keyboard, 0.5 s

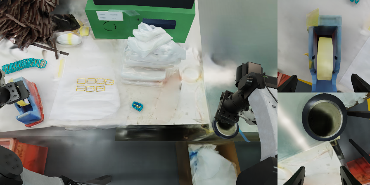R 318 640 185, -1 100 -1, -43 -1 -90, 61. L -487 628 245, -14 95 29, 90 0 44, 92. Camera 743, 0 92 39, 100 0 0

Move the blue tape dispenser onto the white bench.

R> x1 L> a10 f48 w14
